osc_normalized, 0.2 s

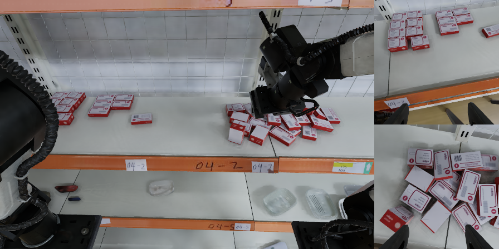R 287 -184 105, 54 7 -84, 17 -98 3, 65. L 164 415 137, 74 -14 -65, -17 -99 1, 68. Camera -178 -6 473, 74 5 -67, 4 -100 -3

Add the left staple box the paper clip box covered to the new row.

[0.072, -0.288, -0.004, 0.036, -0.035, -0.027, -0.31, 0.000, 0.000, 0.000, 0.000, 0.000, 0.000, -0.47]
